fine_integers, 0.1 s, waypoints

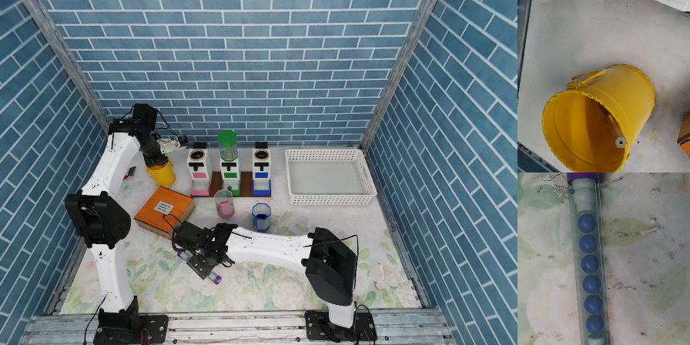R 169 96 104, 22 31 -92, 79 -61 -2, 59. L 508 286 202, 44 6 -90, -84 -33 -43, 49. Camera -120 -62 867, 64 -1 -77, -1 -100 0
16944,9620,10353,-26181,-12754,-5103,5931,50799,28567,20180,-22899,15942,-4753,4945

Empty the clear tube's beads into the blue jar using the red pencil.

16367,10656,10302,-26031,-13602,-4877,5858,50724,28508,20050,-22991,15968,-4771,4920
